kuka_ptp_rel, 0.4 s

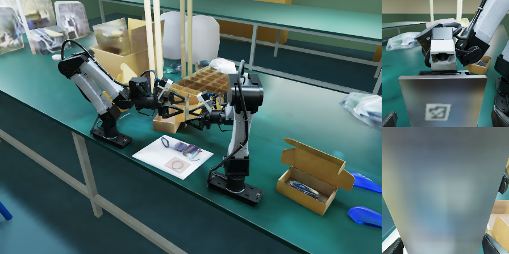R joints 32 86 25 31 -78 -28, 140 -28 160, -37 92 -10, 93 37 -1, 74. L joints -68 59 11 47 0 0, 128 0 213, 38 -93 -1, -93 -38 0, 91. Camera -732 -579 785, 71 44 -55, 53 -85 0

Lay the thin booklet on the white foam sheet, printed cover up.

R: GRIP(69.4)
L: PTP_REL {A1 0.25, A2 2.68, A3 1.74, A4 0.24, A5 0.65, A6 0.19}
L: GRIP(91.7)
